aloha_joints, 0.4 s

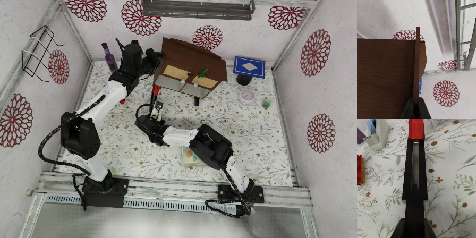R joints 61 128 83 -1 36 59, 346 132 52, 80 23 -55, 0 -92 -39, 20. L joints -19 103 89 -1 14 -67, 507 75 311, 79 -55 -26, 2 -41 91, 6. Camera -122 -21 935, 46 1 -89, 5 -100 1
[-0.338, 1.803, 1.546, -0.026, 0.248, -1.177, 0.07, 1.067, 2.227, 1.443, -0.013, 0.622, 1.025, 0.21]

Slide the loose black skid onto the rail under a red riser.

[-0.338, 1.803, 1.546, -0.026, 0.248, -1.177, 0.00, 1.059, 2.271, 1.485, -0.009, 0.629, 1.027, 0.07]
